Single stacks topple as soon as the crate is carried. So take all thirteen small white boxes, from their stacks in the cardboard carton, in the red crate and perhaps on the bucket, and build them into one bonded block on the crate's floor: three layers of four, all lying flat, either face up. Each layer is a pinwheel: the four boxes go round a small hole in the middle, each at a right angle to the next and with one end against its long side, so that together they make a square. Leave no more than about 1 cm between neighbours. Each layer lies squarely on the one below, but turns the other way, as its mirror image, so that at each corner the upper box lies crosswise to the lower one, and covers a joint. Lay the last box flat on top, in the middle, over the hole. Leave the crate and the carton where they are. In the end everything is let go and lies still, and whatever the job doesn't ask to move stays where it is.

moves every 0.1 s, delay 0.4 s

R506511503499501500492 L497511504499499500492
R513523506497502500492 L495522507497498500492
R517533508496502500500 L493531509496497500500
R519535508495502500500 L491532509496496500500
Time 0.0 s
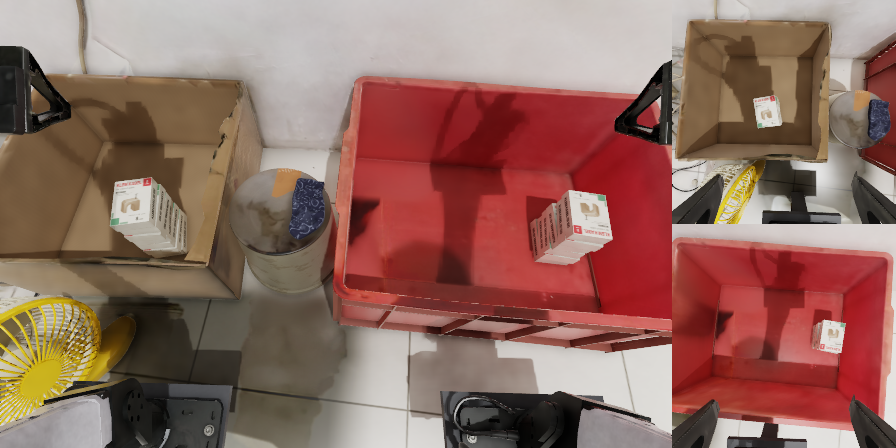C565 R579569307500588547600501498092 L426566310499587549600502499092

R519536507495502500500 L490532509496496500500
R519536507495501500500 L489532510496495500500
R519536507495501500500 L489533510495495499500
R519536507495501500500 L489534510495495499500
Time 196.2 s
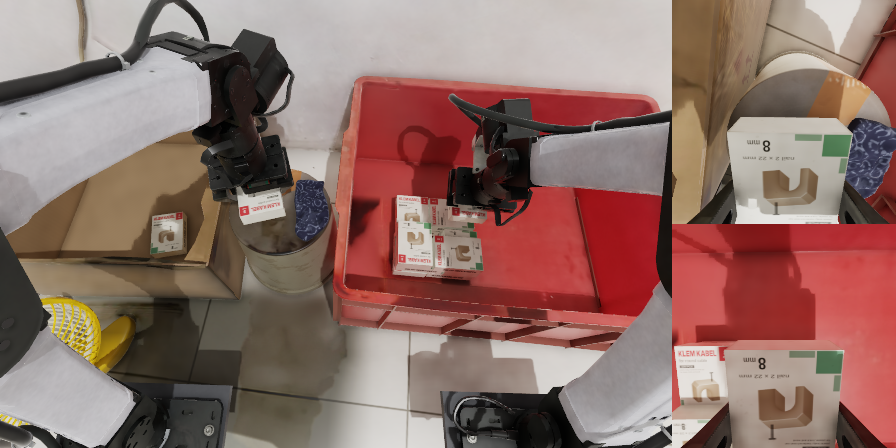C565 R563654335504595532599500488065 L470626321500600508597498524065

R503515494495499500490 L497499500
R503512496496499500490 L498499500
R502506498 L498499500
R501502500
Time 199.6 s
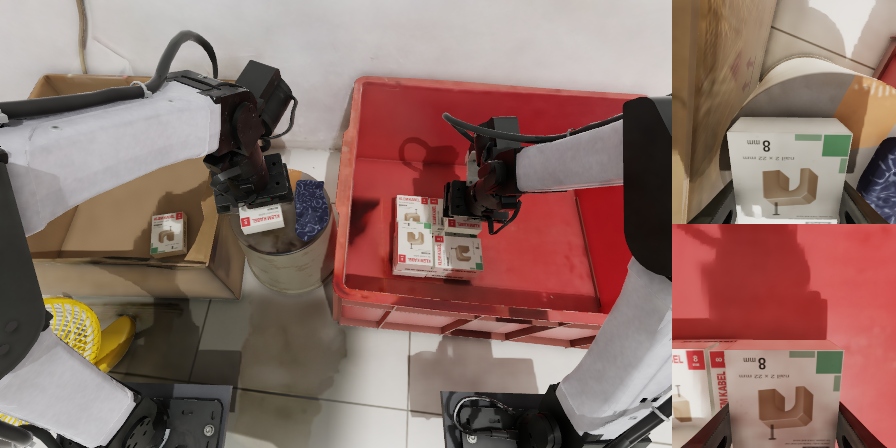C565 R564664333504596527599499489065 L469634321497599512597500523065

R499501498
R499501498
hold
hold
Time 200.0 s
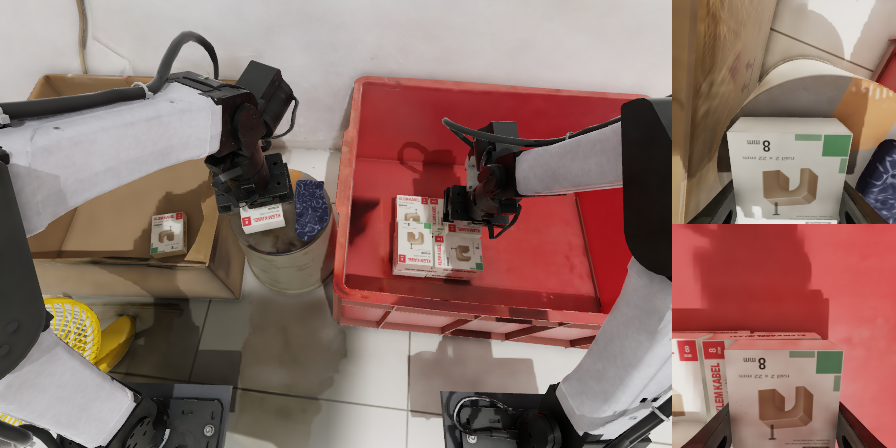C565 R564666331504597525599499489065 L469634321497599513597500523065

hold
R500500501500500500520 L501499501501500499519
R500499501501500500520 L501498502501500499519
R500489507504500500513 L501489503503500498513
R500480511506500500500 L502480504506500497500
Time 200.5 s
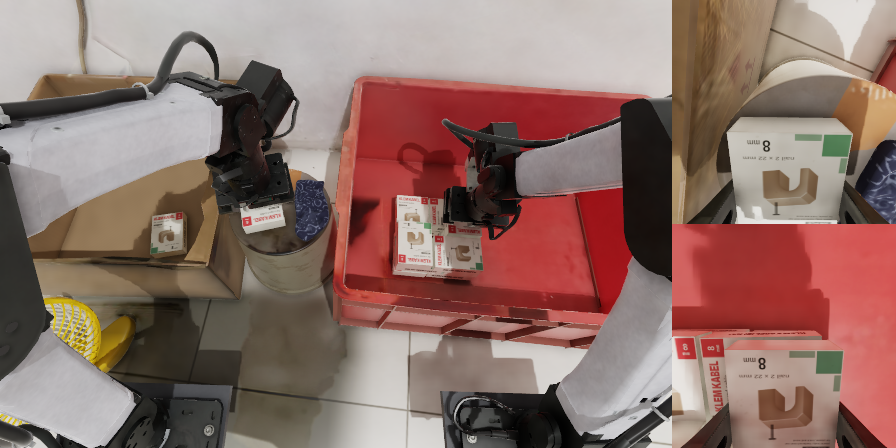C565 R564666331504597524599499489065 L469635321497599513597500524065

R500468512507500500500 L502469504506500497500
R500456513508500500500 L501462502505500498500
R500447514509500501500 L498448501504501499500
R500445514508500501500 L496433506505501498500
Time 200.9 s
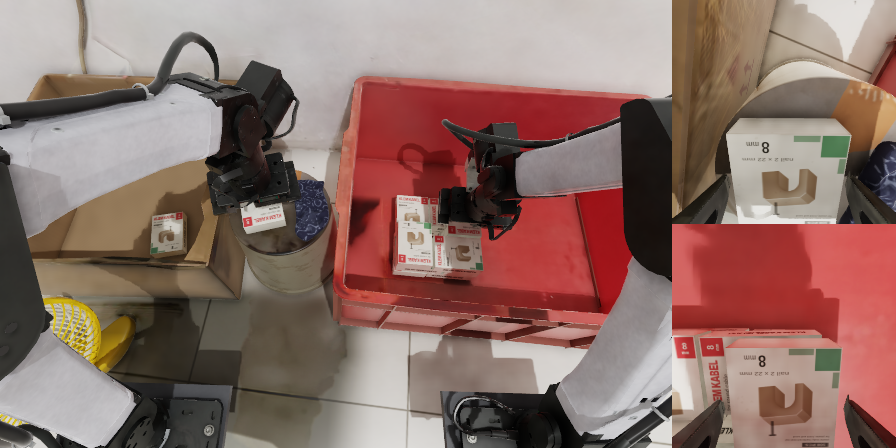C565 R564666331504597524599499489084 L470634322498599514597499524083

R486438512508498501500 L486426511507502498500
R474430512509496501500 L475429512507503498500
R468430513510495501500 L470451511505503499500
R468436514511496501500 L473469510504504499500
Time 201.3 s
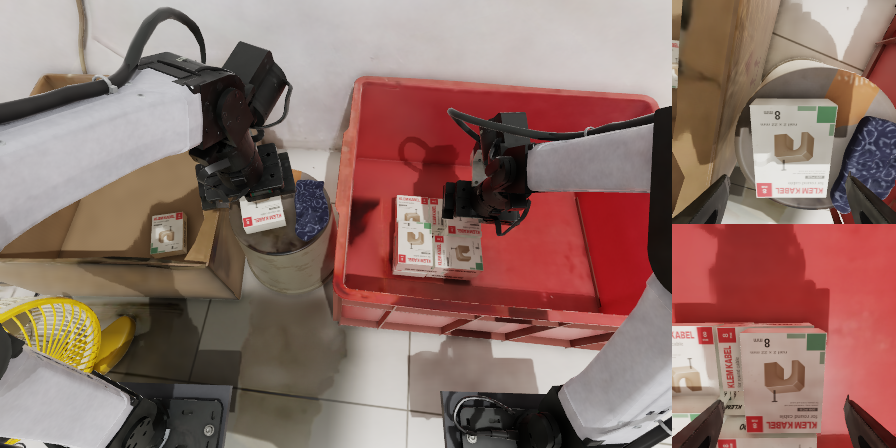C565 R564658329504597524599499490084 L469624320498599515597499524083

R472444511509498501500 L478481506502504500500
R480458510508500501500 L485485504501504499500
R478458510508500501500 L483486506502504499500
R475456506507500500500 L480488506503503498500
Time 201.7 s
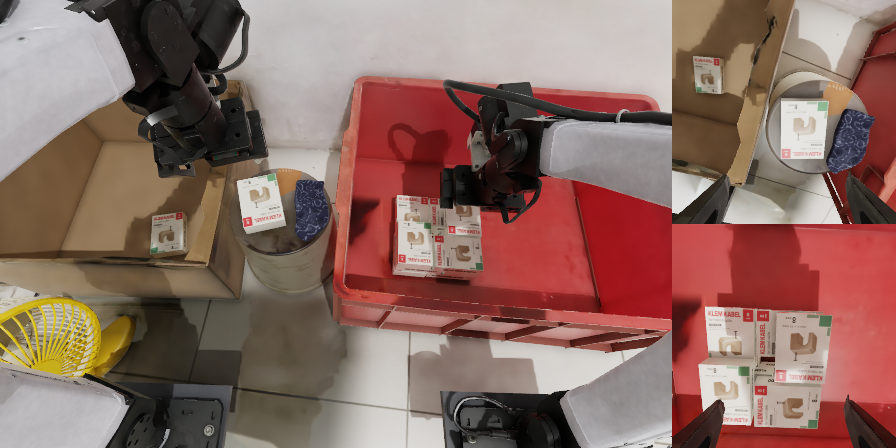C565 R558642327502597524600499495084 L461606322498598520597497524083

R472454506507499500500 L477489506503503499500
R470453508508499501500 L474496504501503499500
R470456508507499501500 L471505504500504499500
R468460506506499500500 L469514504499504499500
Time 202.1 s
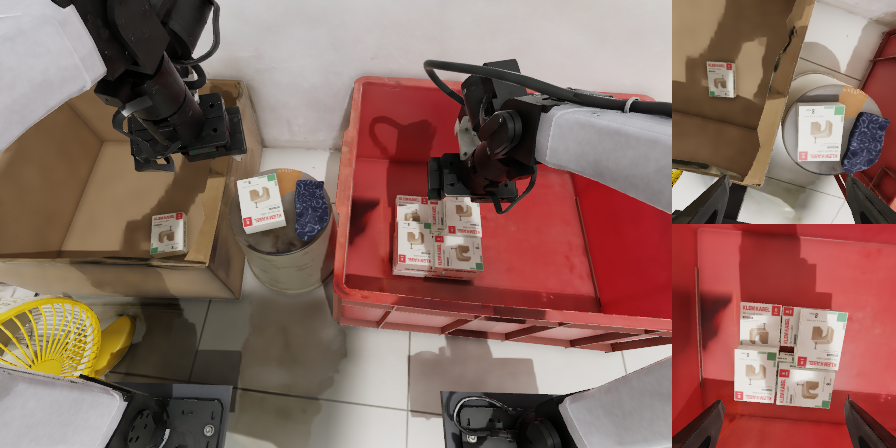C565 R550634326500597523600500499084 L455605322497598519598499522083

R466462506506499500500 L470519502498505499500
R466467505506500500500 L472521502497505499500
R466472504505500500500 L473523502497505499500
R465477503504500500500 L475527502496505499500
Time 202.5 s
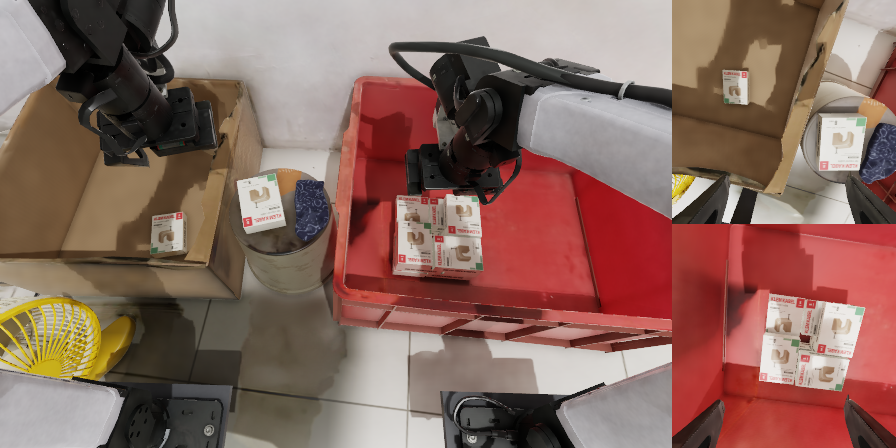C565 R540625324499598521600500504084 L446605324496598520597500522083

R464480503503500499500 L476532500495505499500
R464481503503501500500 L477536500494505498500
R464481503504501500500 L477537499494505498500
R464482503505501500500 L478537500495505498500
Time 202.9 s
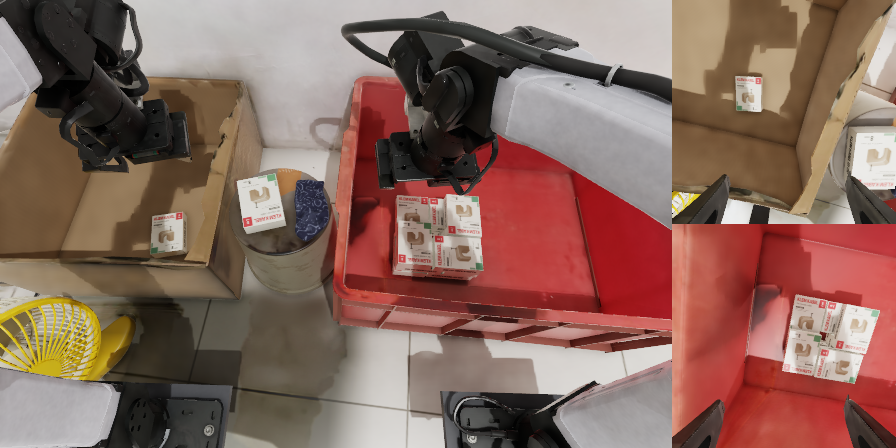C565 R528617322498597522600500508084 L436611325495598520598500521083

R463483502505500500500 L479537499496504498500
R462487502505500501500 L480537498497504498500
R462489501504500501500 L480538498496504497500
R462492501504500500500 L482539497496504497500
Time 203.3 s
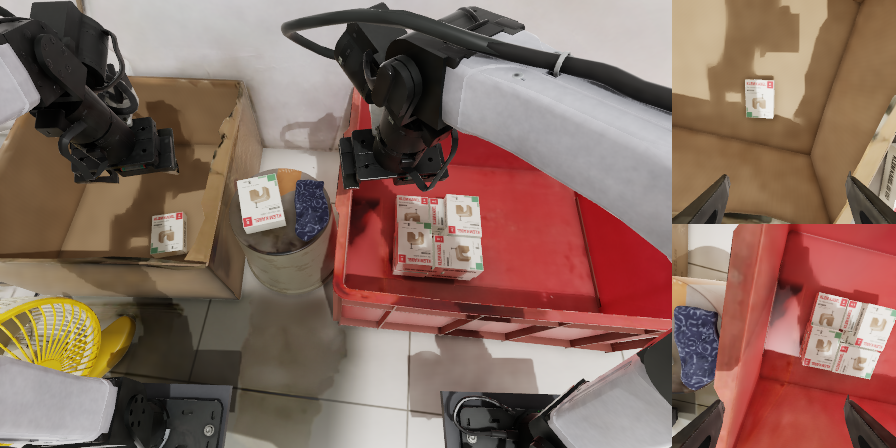C565 R518614320498598521599499511084 L428619326495598518598501520083

R462494500504500500500 L483541498496504497500
R462496500504500501500 L486542496496504497500
R462498500504500501500 L487542496497504497500
R462501501504500501500 L489542495497504497500
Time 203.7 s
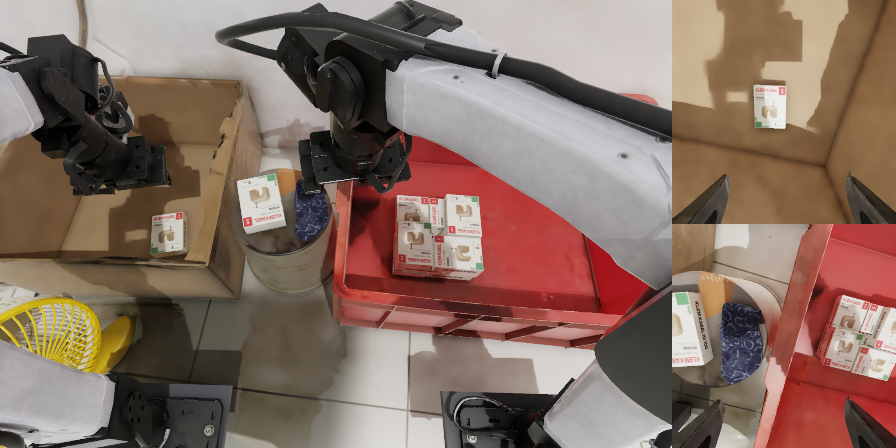C565 R504612318497598521599499516084 L420631327494598518598502518083

R463504500504500500500 L491543495496504497500
R464506500504500500500 L493544495496504497500
R465507500504500501500 L495545494496503497500
R467508500504500501500 L497543493497503497500
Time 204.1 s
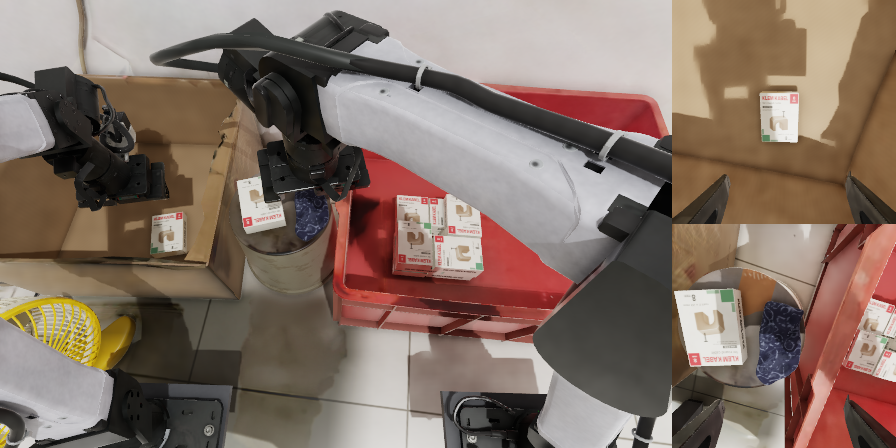C565 R491613316496598521598500519084 L414642328494598519599503516083

R471507501504500501500 L498538493497502496500
R475506503504500501500 L499532493497502496500
R483504505505501501500 L500528494497502496500
R490502507505501502500 L501525494497502497500
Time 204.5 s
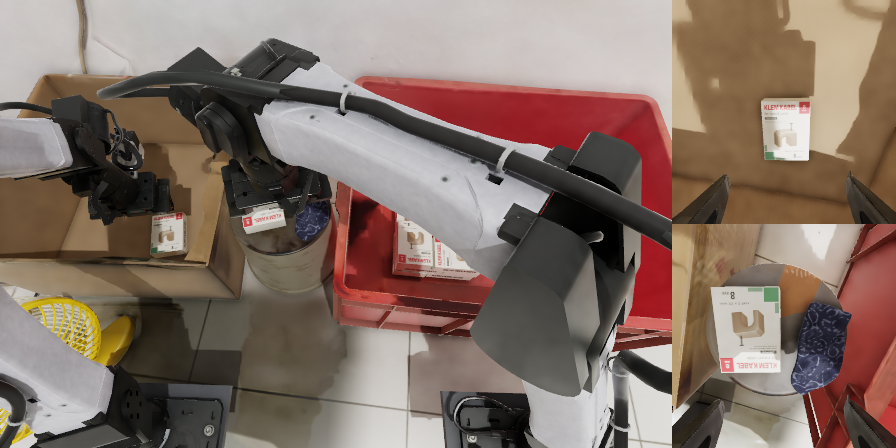C565 R480618313496598521598499522084 L412655328494598518599503514083

R493500507505501502500 L501522494497501497500
R497502505504501500500 L501520494497501497500
R500504503503501499500 L501518494497501497500
R500504504503501499500 L501518494497501497500
